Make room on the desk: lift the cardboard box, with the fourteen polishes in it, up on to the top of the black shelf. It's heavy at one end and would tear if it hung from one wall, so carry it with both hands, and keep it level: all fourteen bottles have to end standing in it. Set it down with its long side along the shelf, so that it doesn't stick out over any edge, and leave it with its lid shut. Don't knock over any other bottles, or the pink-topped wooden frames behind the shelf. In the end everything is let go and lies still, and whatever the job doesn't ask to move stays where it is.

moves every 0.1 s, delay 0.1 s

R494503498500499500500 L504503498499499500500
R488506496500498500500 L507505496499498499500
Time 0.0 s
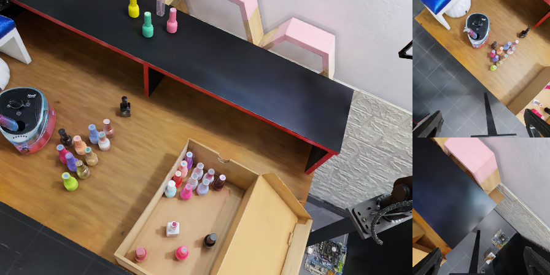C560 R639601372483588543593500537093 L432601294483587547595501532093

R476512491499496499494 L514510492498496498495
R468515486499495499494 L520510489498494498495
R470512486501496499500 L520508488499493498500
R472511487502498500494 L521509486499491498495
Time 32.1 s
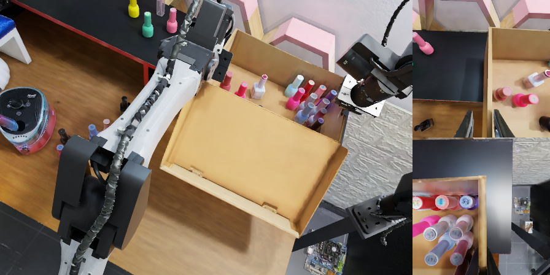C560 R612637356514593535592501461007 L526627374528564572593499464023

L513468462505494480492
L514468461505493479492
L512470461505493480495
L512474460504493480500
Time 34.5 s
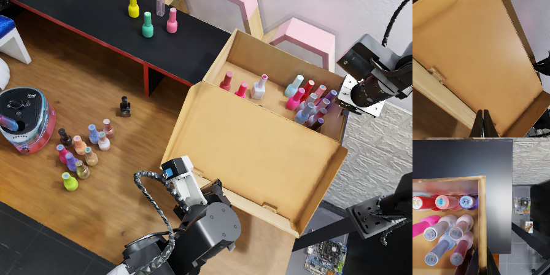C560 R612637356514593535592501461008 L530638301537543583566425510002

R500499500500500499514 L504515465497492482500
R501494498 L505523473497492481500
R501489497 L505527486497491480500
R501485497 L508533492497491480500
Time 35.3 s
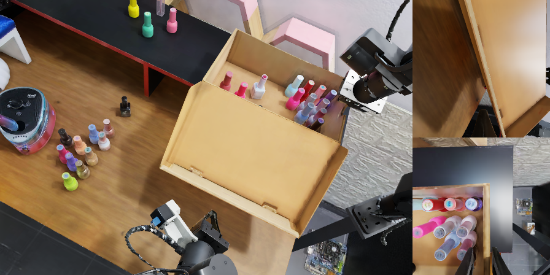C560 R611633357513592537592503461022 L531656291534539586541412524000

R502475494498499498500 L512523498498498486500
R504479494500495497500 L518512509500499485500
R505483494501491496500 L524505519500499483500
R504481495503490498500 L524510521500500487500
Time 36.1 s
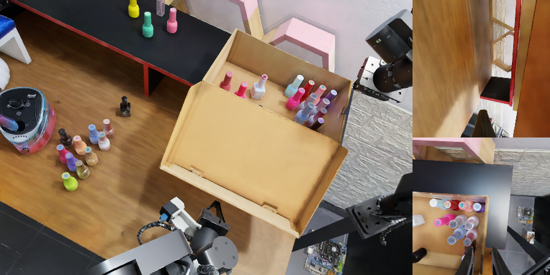C560 R613620357507589546596507472022 L537671303532536588520407531000

R497482501512478500494 L516482502500506496500
R496482502512477501494 L511469493501506497500
R495479503513478502500 L508456489502505497500
R494480504512480502500 L505457486502505498500
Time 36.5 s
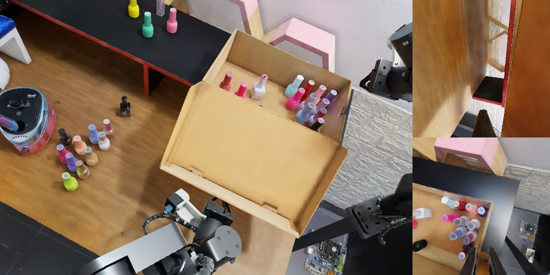C560 R614617357498584554599510489016 L539667306534534588516406530000

R493483503510481502500 L501462484502504500500
R492484503509481502500 L504456486504503498500
R491484501509480503500 L504449487506503497500
R490486500507483503500 L504456491505502497500
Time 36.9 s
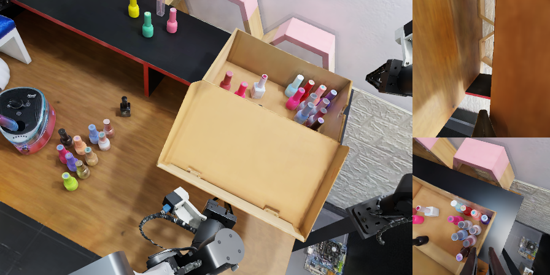C560 R616613359487576564599510507015 L538654302536531588515405528000

R489486500507483503494 L504458494505502499500
R488485500507482504494 L505459496504502501500
R489485500508481504500 L507452496504502501500
R489485499507483504500 L508456497504502501500
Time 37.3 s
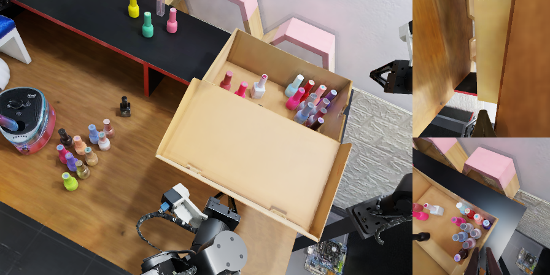C560 R616611360480572566598510519009 L537643301536527589512404525000

R487483499508482505500 L509457500504503501500
R487483499509481505500 L509461502503503503500
R488482499509480505500 L510456503503504504500
R487482498508482505500 L511460502503504503500
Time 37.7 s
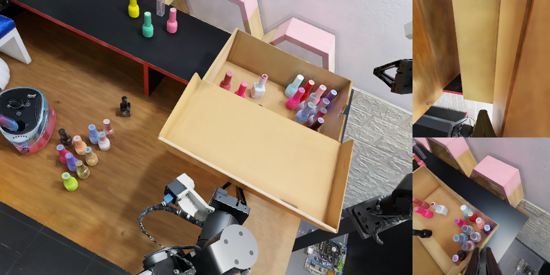C560 R617608361471567568594509532009 L538629302536523590509403521000

R485480498509481505500 L511460505502504502500
R484482498509480504500 L511462508502504503500
R486481498510479504500 L513457512502505503500
R486481497509481505500 L513463508502505502500
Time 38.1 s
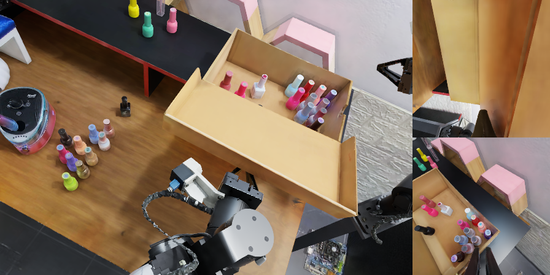C560 R617606362462562569590508543009 L540617305536521591508402519000

R485479496510480505500 L515466511501506503500
R485479496511478505500 L518470514501506504500
R486478496512477505500 L521466520501506504500
R485479495510480505500 L520473515502506503500
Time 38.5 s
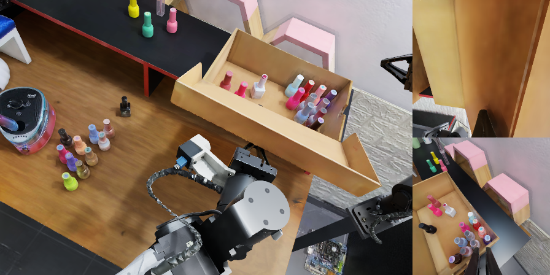C560 R618603363454557568585505553009 L542605311535518592507402517000

R482478493511479505491 L521477517501506504500
R482477491511478506491 L523479520501506504500
R485476492512478506500 L526474527502506503500
R485477491511480506500 L523478520502506503500
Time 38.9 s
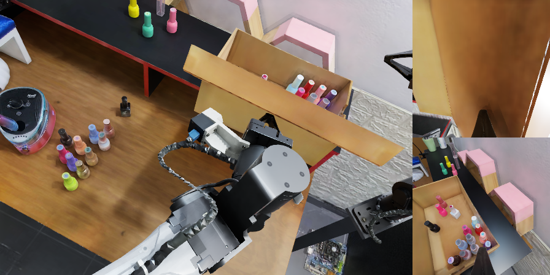C560 R618601364445551566578503563000 L545597319534517592506401516000

R479476483511480507500 L523482521502507503500
R475475476512480509500 L525484524502507503500
R475473471512480511500 L529482531502507502500
R479475476511483509500 L525487523502506503500
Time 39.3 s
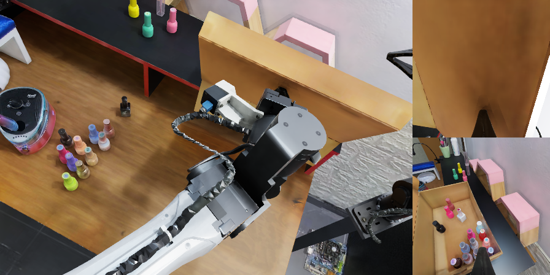C560 R616598361435543563570501571000 L549591329534515593505401514000

R478476478509484509500 L526491523502507503500
R478478479508485508500 L527493526502507503500
R479481479506486508500 L528493530502506503500
R484484483505489506500 L529497533502506503500
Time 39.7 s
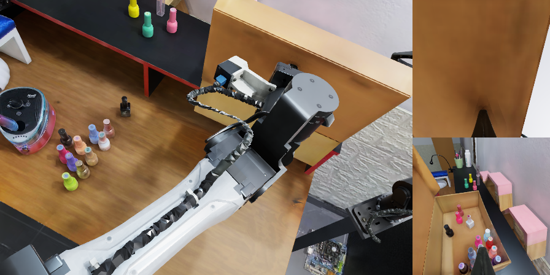C560 R613593356428534560563499577000 L554587339535513593505401512000

R488485487503491506500 L530501532502507503500
R490488490502492505500 L525501522502507503500
R493494495502493505500 L522503516501507503500
R496500501502494505500 L520501510501506503500
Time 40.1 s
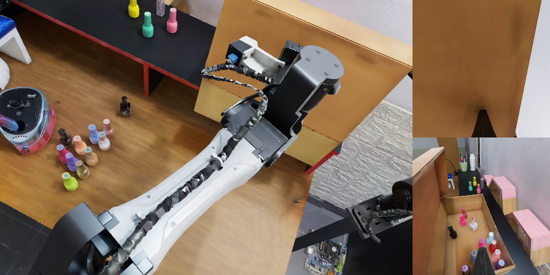C560 R611592355425532558561498579000 L559588350535513593505401512000

R500509509502494505500 L516501500503507505514
R503514516503495505500 L511507490503507509507
R499509512504494504500 L509509487503507509505
R497510511505492504500 L505511475504507513505
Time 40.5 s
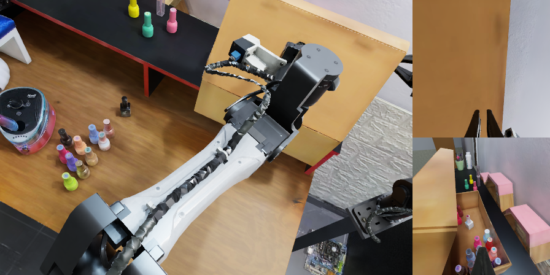C560 R614598359426532560563501578000 L560589352535513593507401511010

R497510511507492504500 L500504465508508515510
R497509509507492504500 L498498463509508514506
R497513509506493503500 L499495460511508515511
R496514509507493503500 L499496460513507517511
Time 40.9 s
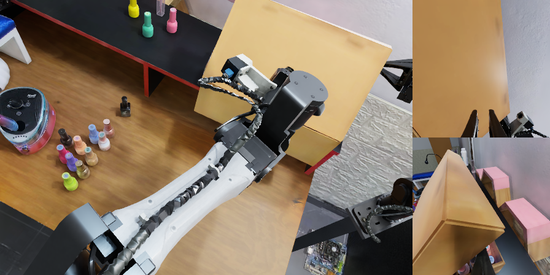C560 R617609366427532561565502576000 L558601345536520591525404511017

R495511506507493503500 L499500465511506516507
R496516505507494503500 L502504472512507518509
R497517504507494503500 L503506479513507519509
R496512502507494502500 L504504483511507516505
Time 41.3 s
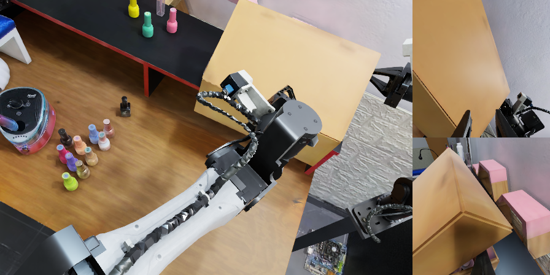C560 R618620369428533562566503575000 L556606336536521591541409504032

R496509498507494502500 L508507487512507518509
R496506495507494501500 L510507490514508520508
R500506492506494501500 L512515491515509523513
R502503491505493500500 L513523492515510526509
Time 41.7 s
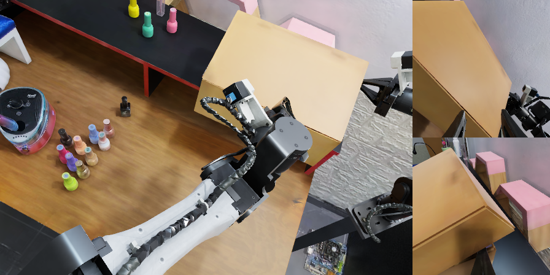C560 R620628370429533563567503574000 L555611334536520591555417497042

R498493492506492501500 L514517494511508520505
R494498493505491500500 L515520495510508520508
R491505492503491500500 L515519495509508518508
R492510493501492499500 L515521494509508518505
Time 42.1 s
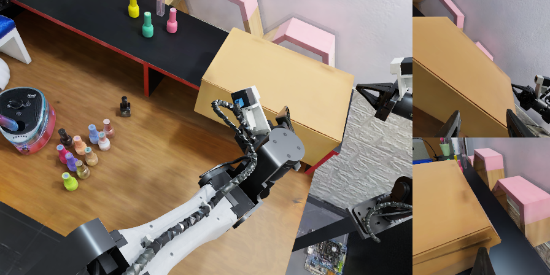C560 R623633369430534563567501574000 L556618334537519591571431486056

R493505494501493500500 L514517494507507514500
R493502496502494500500 L514514494506506513509
R493501496502494501500 L513511494506506511509
R493502497501494501500 L513512494506506511505
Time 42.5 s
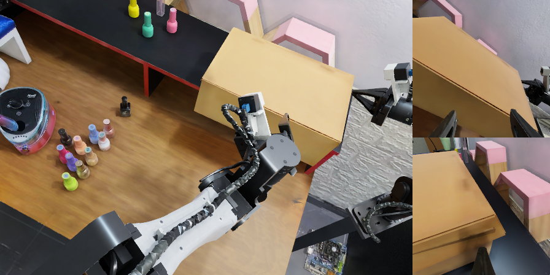C560 R623637368430537562566501575000 L557622334537519591579442480064

R493502497501494501500 L512515493505506511500
R493501498502495501500 L512515493504506511500
R493501497502495500500 L512514493504506510500
R493501498502495500500 L512513494504506509500
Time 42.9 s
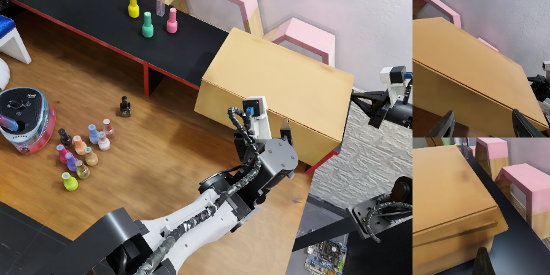C560 R623640368430538561566501575000 L557625334537519591583449477067

R494498499502495501500 L512511494503505507500
R494496499502495501500 L512509493502505506500
R493494498502495501500 L511506493502505504500
R493493498503495502500 L511505493502504504500
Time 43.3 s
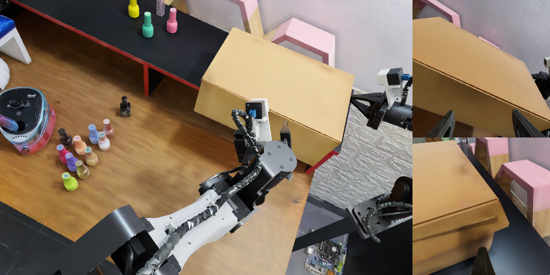C560 R623642368431540560566501575000 L558627334537519591585453475067

R493493498503495502500 L511505493501504503500
R493493498502495502500 L511505493501504503500
R493493497502495502500 L511505494501504503500
R493492498502495502500 L511505494501504503500
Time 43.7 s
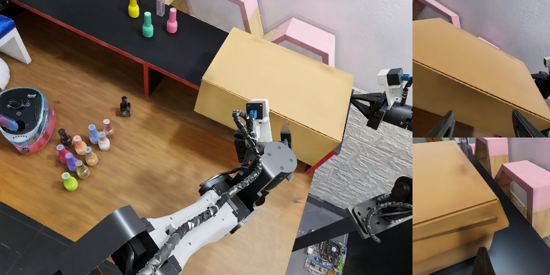C560 R623642368431539561566500575000 L558627334537519591585454475067

R493492498502495502500 L511505494501504503500
R493492498502495502500 L511505494501505503500
R493493498502495502500 L511505494501505503500
R493492498502495502500 L510505494501504502500
R494492498502496502500 L509503495500504502500
R494492498502496502500 L509504495500504502500
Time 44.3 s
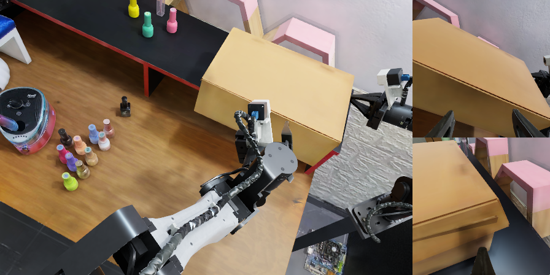C560 R623642368431539561566500575000 L558627334537519591585455474067

R494492498502496502500 L508504495500504502500
R494492498502496502500 L508504495500504502500
R494492498502496502500 L508504495500504502500
R494492498502496502500 L508504495500504502500
R494492498502496502500 L508504495500504502500
R494493498502496501500 L507504496500503501500
R496494499502497501500 L505503497
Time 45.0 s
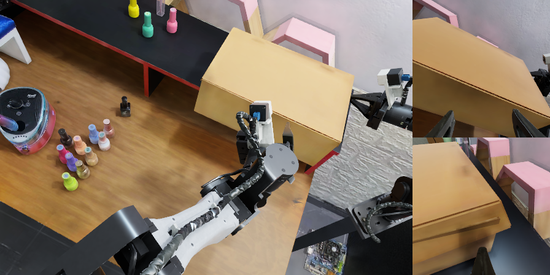C560 R622641368430538560565501576000 L559628333538519591586456473067

R497495500 L503502498
R499495501 L502500499
R499496501 L502500499
R499496501
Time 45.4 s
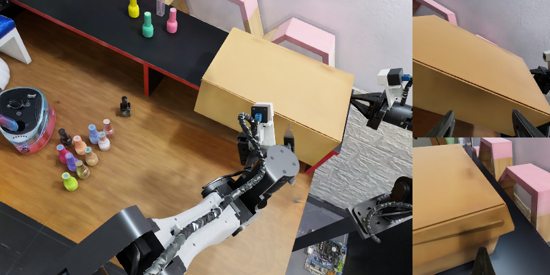C560 R622641368428537559563501577000 L560628333539519590586456473067

R500496501
R503496500499501498500 L503506500501502503500
R507495499498502496500 L503511501502502506500
R514488497494504492514 L504524502505503512510
R520484495491506489508 L505533504507503518510
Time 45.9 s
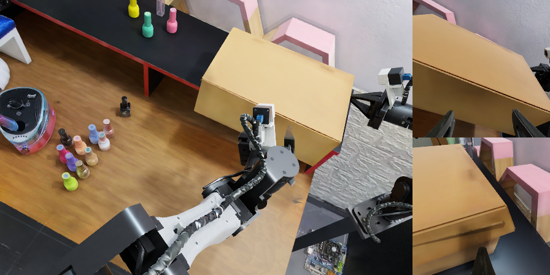C560 R622639367428539558563500578001 L561630333539519590587459471069

R521476494488507488529 L506540505509504522514
R520475492485507487522 L507540505511505523509
R515488490485505490514 L505524503510504517505
R514489490484506490528 L505518504510503515509
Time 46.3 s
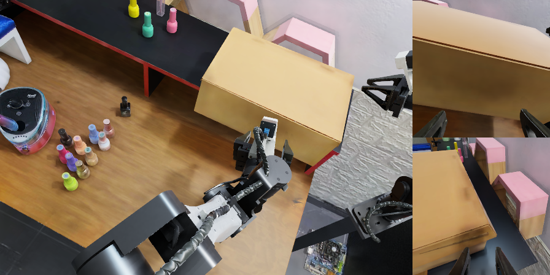C560 R626626368434546560566496575031 L562645334539524589592481465085

R513490489483506490527 L506514505510503514508
R512488491485506491515 L505511506509502511505
R512480492487505490528 L505509509507501509500
R512481490485505490527 L507500512506501506500
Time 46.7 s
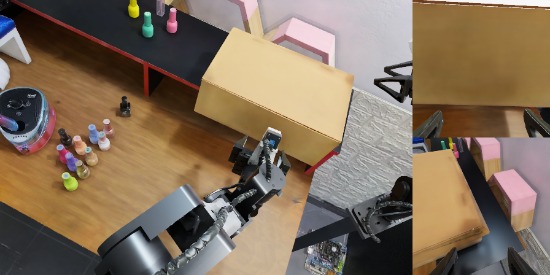C560 R628617367440556558569498573064 L563654334539524589592498460093

R510486490487504491514 L507492513506500502500
R508491490489504492509 L507489516505499500500
R507499488488503493509 L507490517503499499500
R506503491490503495505 L508491521
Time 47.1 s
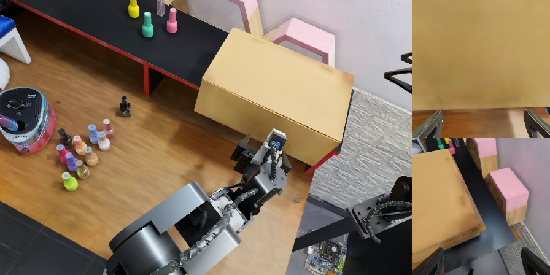C560 R630609367445562556570497571088 L565655336539523589591503459093

R506503494493502496500 L508493523
R505508494494502497500 L507497527
R504507495495502497500 L507499529
R504505497497502497500 L507500532
